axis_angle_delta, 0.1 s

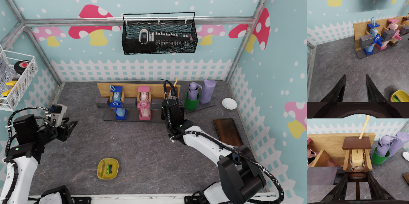R 406 -162 179, 89 -4 -46, -4 -100 0, 47. L 297 290 211, 80 -37 -47, -42 -91 0, 43. Camera -116 -70 882, 61 0 -79, -1 -100 0

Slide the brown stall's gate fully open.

right position: -3.9 0.2 1.5; rotation: -0.21 0.98 0.01 2.7; gripper: 4.7
left position: 0.0 0.0 0.0; rotation: -0.18 0.97 0.17 0.1; gripper: 4.3
